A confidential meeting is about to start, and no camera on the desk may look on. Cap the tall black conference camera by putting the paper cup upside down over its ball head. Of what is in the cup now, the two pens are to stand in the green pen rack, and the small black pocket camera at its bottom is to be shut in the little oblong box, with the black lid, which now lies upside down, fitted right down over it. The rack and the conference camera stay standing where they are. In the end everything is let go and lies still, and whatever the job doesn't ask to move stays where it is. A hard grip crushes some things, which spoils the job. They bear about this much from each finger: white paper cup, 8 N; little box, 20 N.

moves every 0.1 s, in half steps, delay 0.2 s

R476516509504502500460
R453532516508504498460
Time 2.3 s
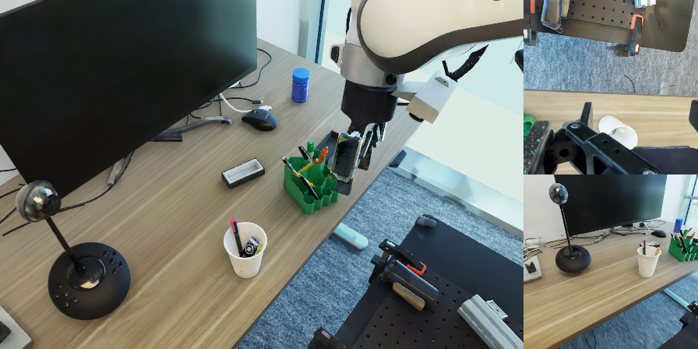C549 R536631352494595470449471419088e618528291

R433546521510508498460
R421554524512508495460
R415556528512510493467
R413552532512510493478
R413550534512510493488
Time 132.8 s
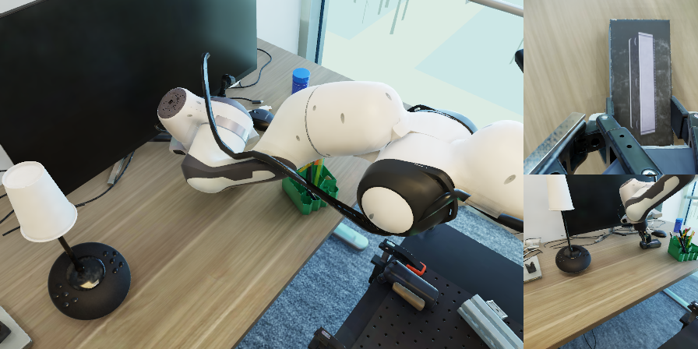C549 R484709427530591527551508415052e554608341

R500504502
R500504502
R500504502
R500504502
R500504502
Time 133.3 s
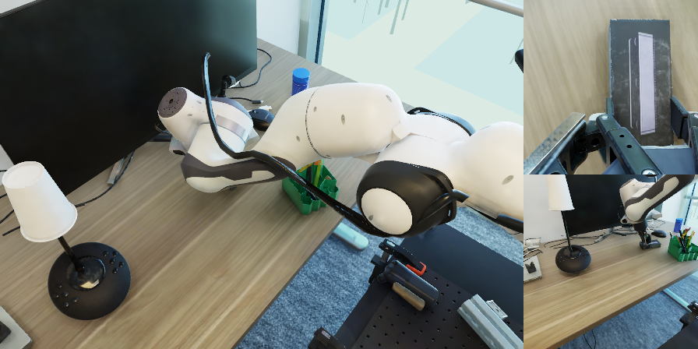C549 R484710427530592526551507414052e554609341

R500504502
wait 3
R500502500
R502500498
R502498498500500500516
R500498498500500500516
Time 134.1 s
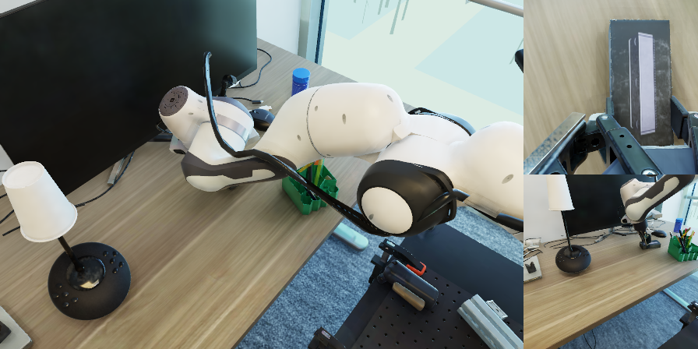C549 R484710427530592525551507414052e554610341

R502498498500500500516
R500496500500500500507
R498494500
R498492500
R498490500
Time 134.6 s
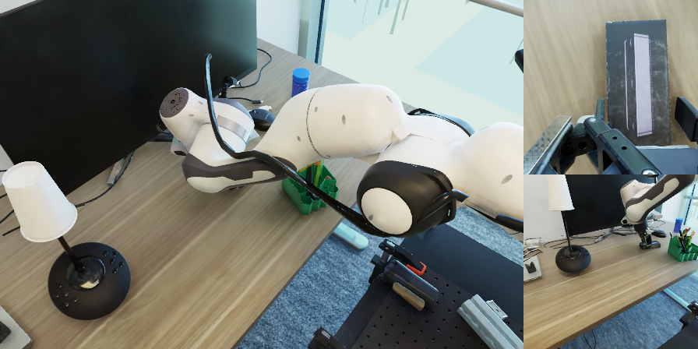C549 R484711426530592525551507414068e554610341

R498492500
R498492500
R500492500
R500494500
R498476496
R498458492
R502450494494500504460
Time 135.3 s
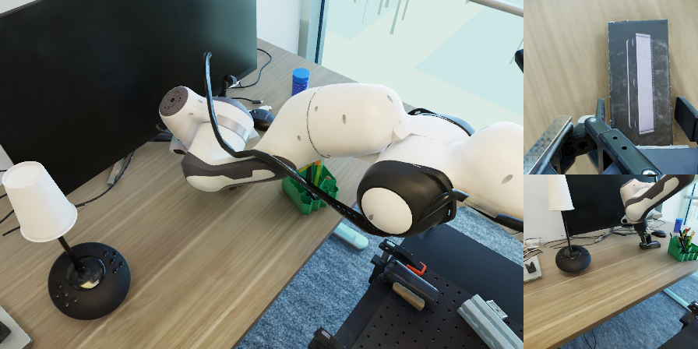C549 R483710427529592525551507414067e555609341

R510448496488500509460
R522462505479498517460
R531474511473498523460
R531488513475498521460
R528496509477498519467
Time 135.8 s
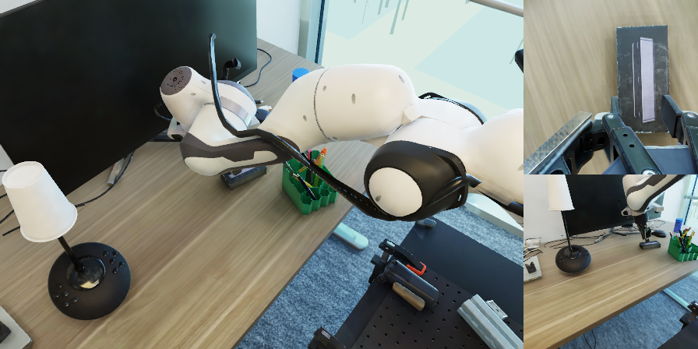C549 R482702428523595521551506414039e557603343

R520502503481498517477
R512504497483496517487
R508504494487496513500
R508510494488496509500
R506514494490498506500
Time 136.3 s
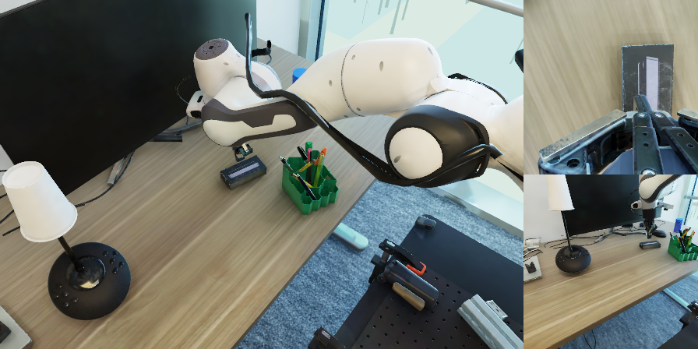C549 R486700432511599508550502414000e564599350

R504516494494498504500
R502516494
R500516494
R500516494
R500516494
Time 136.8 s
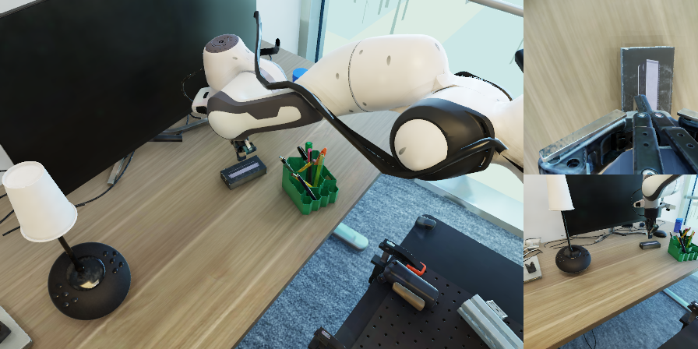C549 R487701433507600505551500414000e566599351

R500516496
R500516496
R502514498
R502510500
R502504500
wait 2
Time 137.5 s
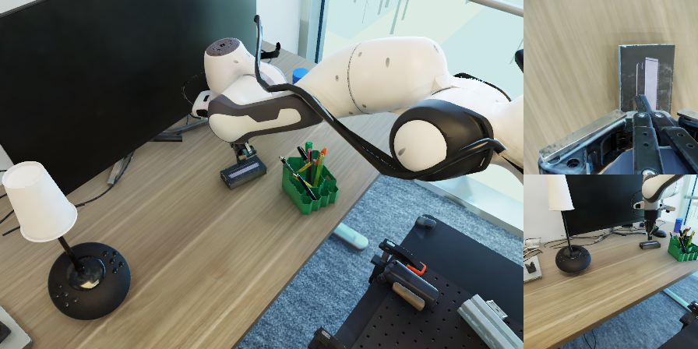C549 R487703432507600504551500414000e566599351

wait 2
R500504500
R500510500
R500512500
R500518500
R500520502
R500518502
R498520504
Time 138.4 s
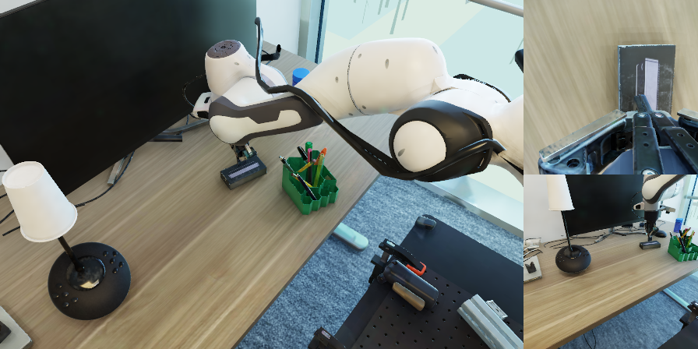C549 R487704432506600503551500414000e566600351

R498520506502500502500
R498518506
R500518506
R500520506
R502524506
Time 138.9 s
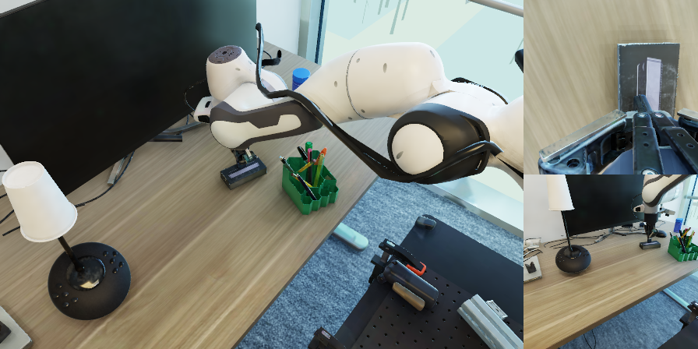C549 R487707431506600503551500414000e566601351

R502522506
R502522506
R502522506
R502522506
R502522506
R502522506
R502522506
R502522506
R502498502
R504476500
R502448490504500498540
R501422480504500496540
R494396462504500492540
R492378446504502490540
R493384438503504486540
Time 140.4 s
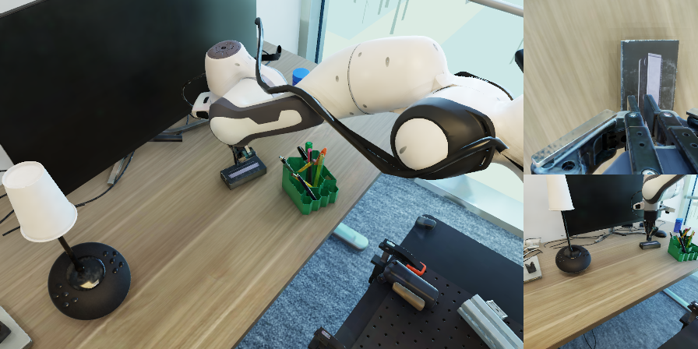C549 R485701431504600505552502415017e566597351

R497396436503506484540
R504422448503506484540
R508446460503506486537
R515466473503506488527
R517476483504506490517
